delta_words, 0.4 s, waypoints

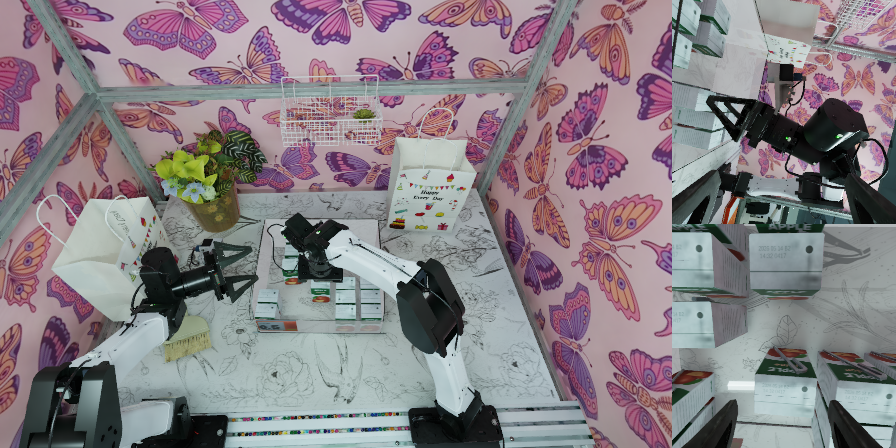R -47 802 469, -6 96 27, 100 5 1, 63. L -202 684 428, 91 9 42, 1 -98 18, 91. Camera 919, -1 78 62, 100 1 0

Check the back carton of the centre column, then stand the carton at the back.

R left 4 down 43 away 1 tipnear 4 cw 2 tipright 4 open 1 L right 0 tipaway 0 open 1
